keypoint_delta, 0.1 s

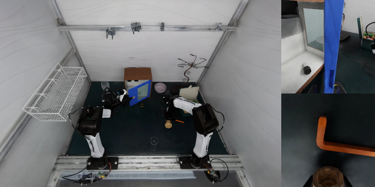R 232 855 420, -2 99 -15, 99 0 -13, 37. L -79 731 569, 83 10 55, 56 -1 -83, 28. Camera 883, 1 77 64, 100 -1 0

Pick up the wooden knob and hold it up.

R500495500537500495464500505 L500485502502501498503500499
